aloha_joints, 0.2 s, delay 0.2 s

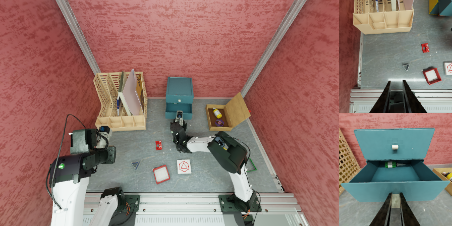R joints 46 125 68 41 49 12, 462 -9 113, 98 -7 -16, -7 -100 0, 14. L joints 10 47 66 -78 5 8, 177 321 235, 50 0 -86, 0 -100 0, 26. Camera -47 59 799, 63 -1 -78, 0 -100 1
[0.169, 0.817, 1.144, -1.363, 0.087, 0.146, 0.27, 0.805, 2.175, 1.192, 0.721, 0.855, 0.214, 0.15]

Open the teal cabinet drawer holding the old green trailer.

[0.169, 0.817, 1.144, -1.363, 0.087, 0.146, 0.28, 0.903, 2.068, 1.035, 0.711, 0.964, 0.286, 0.08]
